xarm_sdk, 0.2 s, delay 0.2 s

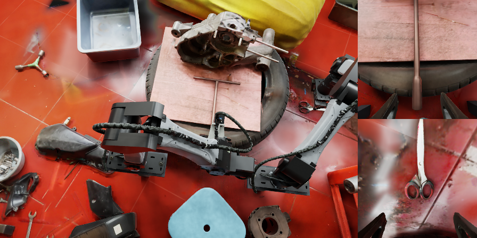R 406 -476 89, -2 -6 -100, -100 -1 2, 92. L 104 -9 280, 66 -2 -75, -2 -100 1, 59. Camera -142 80 1066, 36 4 -93, 12 -99 0
right.set_servo_cartesian([406.0, -475.8, 89.1, 178.8, -3.3, -89.6])
right.set_gripper_position(837)
left.set_servo_cartesian([104.2, -8.6, 279.7, 179.4, -41.0, -1.0])
left.set_gripper_position(538)

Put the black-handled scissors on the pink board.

right.set_servo_cartesian([405.9, -473.3, 61.6, 179.6, 0.7, -90.2])
right.set_gripper_position(848)
left.set_servo_cartesian([101.7, -6.1, 271.7, 180.6, -44.9, -1.7])
left.set_gripper_position(530)
